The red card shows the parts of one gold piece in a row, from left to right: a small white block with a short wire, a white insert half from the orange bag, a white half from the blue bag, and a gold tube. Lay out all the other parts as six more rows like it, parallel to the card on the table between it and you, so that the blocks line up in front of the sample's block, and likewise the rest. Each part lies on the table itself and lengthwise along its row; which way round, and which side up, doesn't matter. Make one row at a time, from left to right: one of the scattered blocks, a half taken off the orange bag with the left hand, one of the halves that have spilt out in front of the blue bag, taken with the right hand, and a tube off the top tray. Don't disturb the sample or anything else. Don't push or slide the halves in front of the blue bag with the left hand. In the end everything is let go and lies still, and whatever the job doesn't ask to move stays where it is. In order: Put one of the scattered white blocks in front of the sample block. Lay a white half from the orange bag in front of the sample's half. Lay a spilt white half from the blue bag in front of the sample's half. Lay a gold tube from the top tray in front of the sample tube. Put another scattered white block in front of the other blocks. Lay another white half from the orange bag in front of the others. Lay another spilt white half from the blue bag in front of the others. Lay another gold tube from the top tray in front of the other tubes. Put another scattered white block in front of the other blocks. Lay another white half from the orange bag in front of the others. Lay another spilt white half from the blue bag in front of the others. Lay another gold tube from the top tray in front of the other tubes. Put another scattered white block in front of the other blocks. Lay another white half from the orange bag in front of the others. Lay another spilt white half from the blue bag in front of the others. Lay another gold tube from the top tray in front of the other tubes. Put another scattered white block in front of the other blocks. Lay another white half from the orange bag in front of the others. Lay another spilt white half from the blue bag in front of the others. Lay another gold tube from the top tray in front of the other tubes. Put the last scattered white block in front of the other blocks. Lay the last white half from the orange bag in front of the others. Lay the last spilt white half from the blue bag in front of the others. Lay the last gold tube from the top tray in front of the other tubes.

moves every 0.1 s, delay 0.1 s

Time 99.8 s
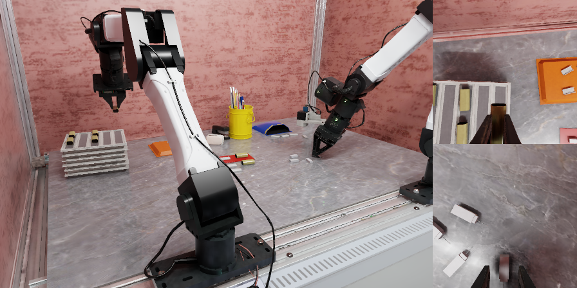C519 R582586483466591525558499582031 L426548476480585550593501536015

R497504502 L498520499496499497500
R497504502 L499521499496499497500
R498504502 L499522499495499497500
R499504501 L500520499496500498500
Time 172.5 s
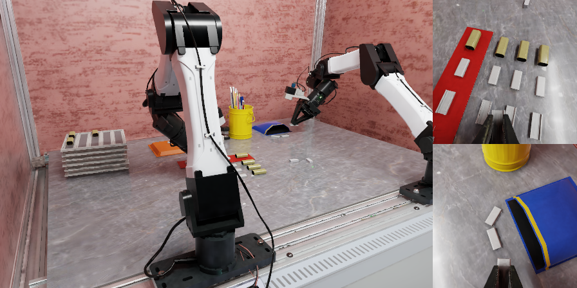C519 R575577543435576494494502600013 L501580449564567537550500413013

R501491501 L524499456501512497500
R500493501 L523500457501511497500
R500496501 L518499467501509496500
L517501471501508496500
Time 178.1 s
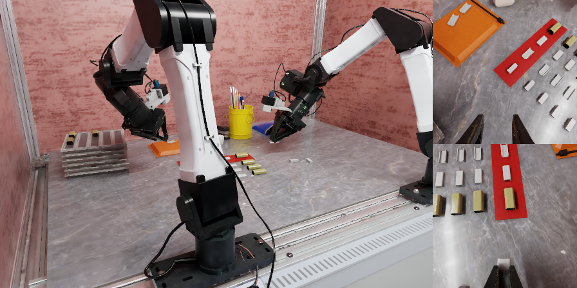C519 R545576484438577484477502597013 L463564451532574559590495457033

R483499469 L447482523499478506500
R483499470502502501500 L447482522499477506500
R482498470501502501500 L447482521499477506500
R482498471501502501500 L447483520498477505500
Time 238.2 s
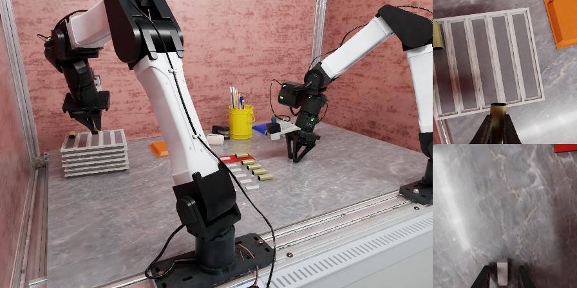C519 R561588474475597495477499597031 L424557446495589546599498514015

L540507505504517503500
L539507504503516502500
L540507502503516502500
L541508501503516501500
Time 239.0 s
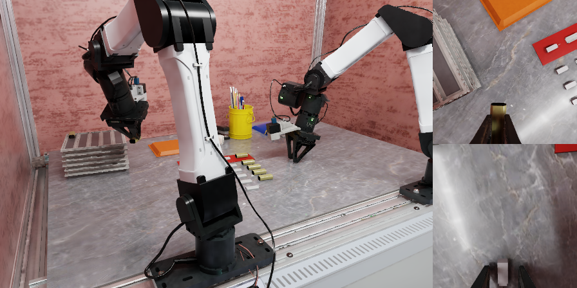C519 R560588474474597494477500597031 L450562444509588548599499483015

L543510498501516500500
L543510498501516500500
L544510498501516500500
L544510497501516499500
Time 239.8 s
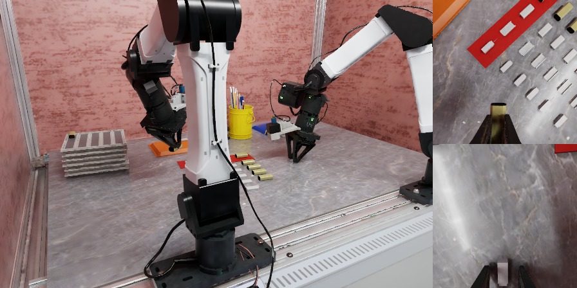C519 R560588474474597494477500597031 L477566440523587543589500454015

L544511495500515499500
L543511496500515499500
L544511495500515499500
L544511494500515499500
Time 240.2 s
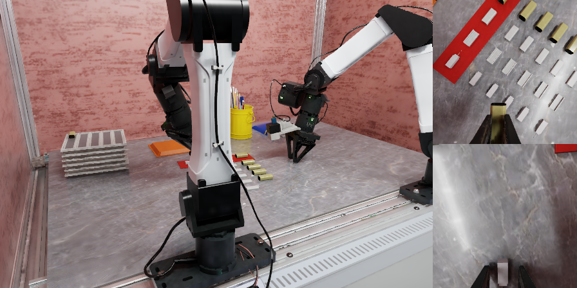C519 R560588474474597494477500597031 L491569439529587539580500440015

L544511493500515499500
L544511493500515499500
L544511493500514499500
L545511492500514499500
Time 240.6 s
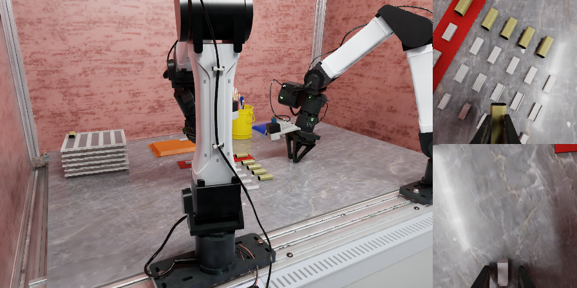C519 R560588474474597494477500597031 L504571437535587534569501428015

L545511492500514499500
L545511492499513499500
L544512492499513499500
L543514491499512499500
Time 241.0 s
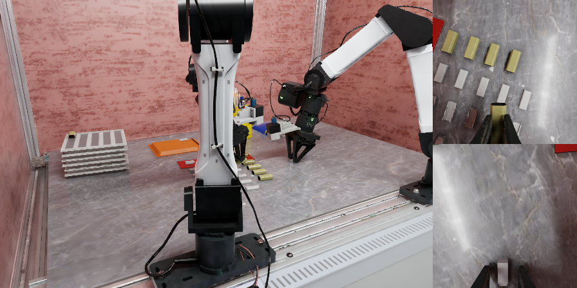C519 R560588474474597494477500597031 L518573434540587529556502417015

L542517491498512499500
L540519491497511499500
L528518494497507500500
L522522495496506500500
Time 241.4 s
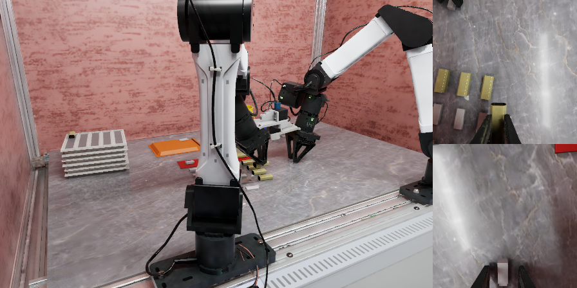C519 R560588474474597494477500597031 L532574432545586524543503410015

L519523495496506500500
L520525494495507501500
L515521494496505501500
L509520495496504500500
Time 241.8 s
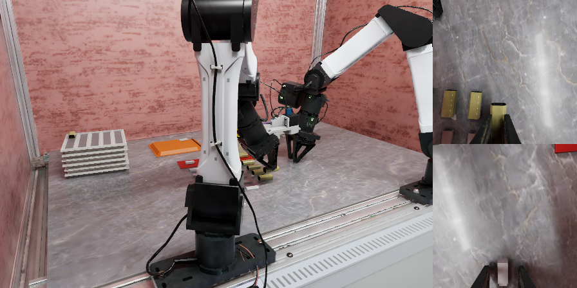C519 R560588474474597494477500597031 L537578432547586521537502407015

L504521497497503500500
L504524496496503500500
L504523494496503500500
L502520496496503500500
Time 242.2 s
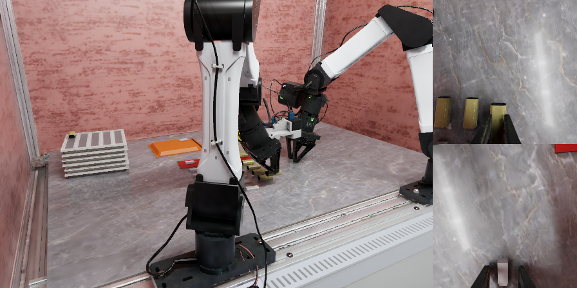C519 R560588474474597494477500597031 L539580432547586520535503406015

L500518497497502500500
L499519499496502500500
L499519498496502500500
L499517497496501500500
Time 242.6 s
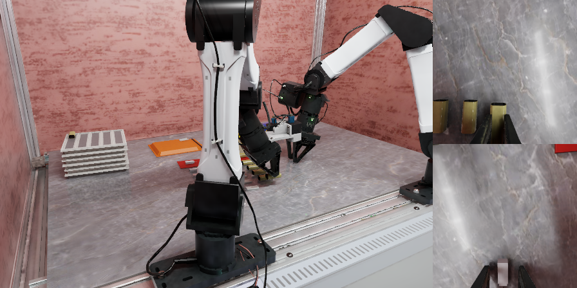C519 R560588474474597494477500597031 L539582432547586519533503406015

L500514497496501500500
L501512497497501500500
L501512496496501500500
L501512496496500500500
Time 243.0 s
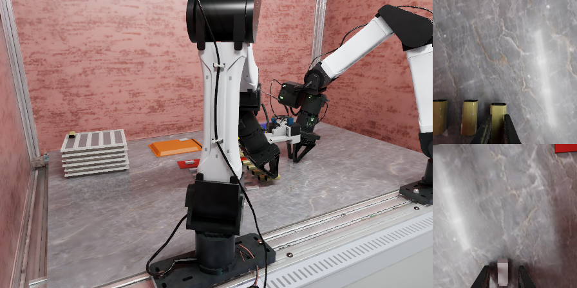C519 R560588474474597494477500597031 L538583433547586519533503406015

L501512496496500500500
L501510496496500500500
L501506497
L501503498
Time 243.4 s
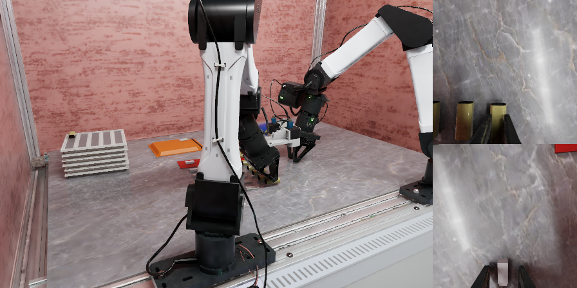C519 R560588474474597494477500597031 L538586432547587517533501405015

L500501498
hold
hold
L500500499500500500518
L500499499500500500518
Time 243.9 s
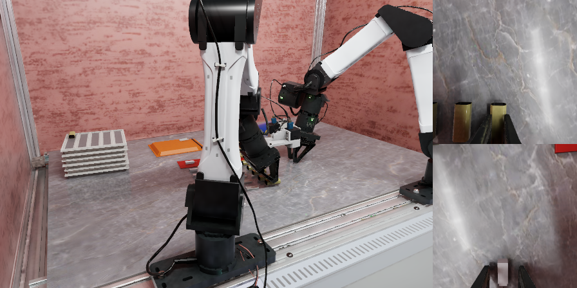C519 R560588474474597494477500597031 L538586432547587516532500405018

L500488499500500500513
L500476499
L493466504501498498500
L487456513504496496500
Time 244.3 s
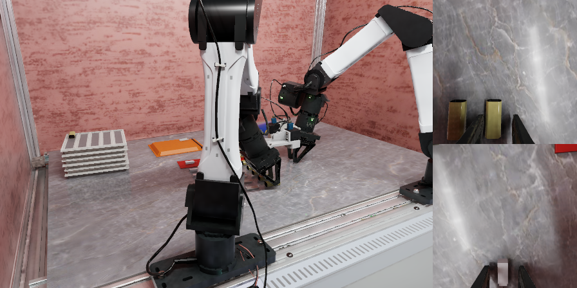C519 R560588474474597494477500597031 L538585430547587514533498405032

L478458521505493494500
L472464521505493493500
L470471521504493493500
L470472521505494493500
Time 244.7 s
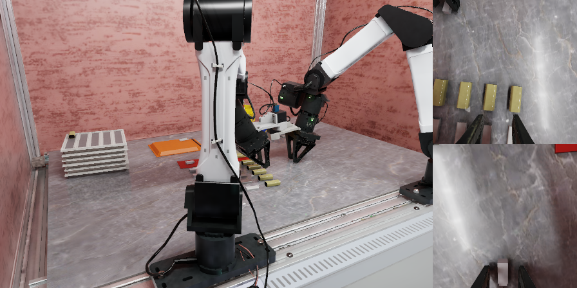C519 R560588474474597494477500597031 L530576437550584521541498409032

L471473523506495493500
L471475523506495492500
L471479523505495492500
L472482523504495492500
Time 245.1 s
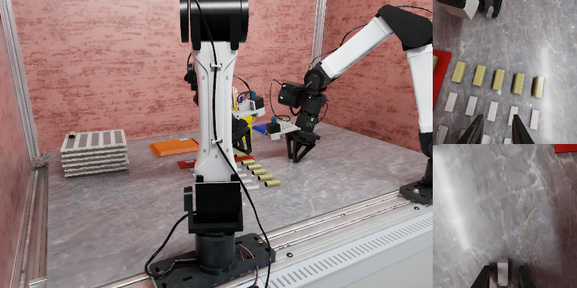C519 R560588474474597494477500597031 L519570444553579530550499413032

L473481525505495493500
L473480526506495493500
L474479528506494493500
L474479530506494493500
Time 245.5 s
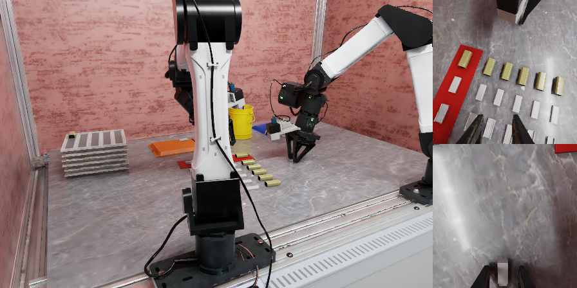C519 R560588474474597494477500597031 L509566452556574538557499418032

L475480531506494493505
L475479532506493493505
L476479533506492493500
L477478535506492493500
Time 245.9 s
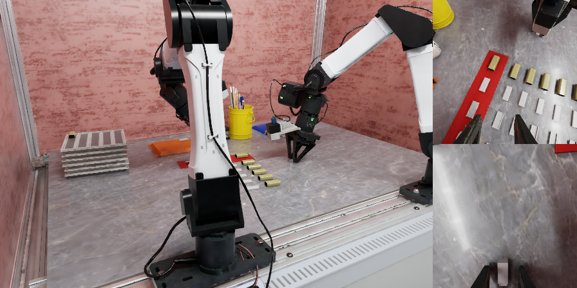C519 R560588474474597494477500597031 L500562462557568547564499423037

R500501500500500500475 L477478537507492493500
R500502500500500500475 L476478538508492493500
R501503500500500500488 L476478538508491493500
R501503499 L476477539508491493500
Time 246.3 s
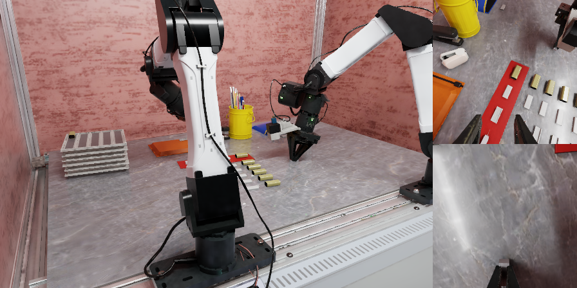C519 R560588474474597494477500597008 L493558471557562554570499428037

R501502499 L477476541509491494500
L477476542509491494500
R501493500 L477476542509491494500
R501486500 L476476542509491495500
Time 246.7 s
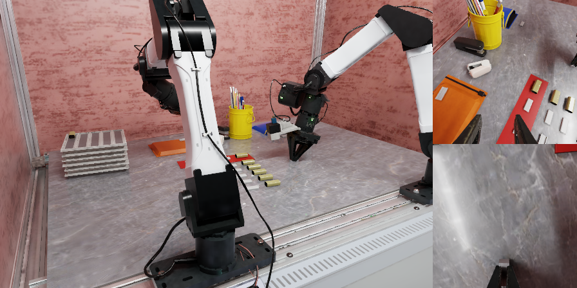C519 R560588474474597494477500597008 L487554482555556562576498435037

R501477500 L477476541509491495500
R501471501 L479477538509491496500
R501471501 L483480531508492497500
R501473501 L485481527508493497500
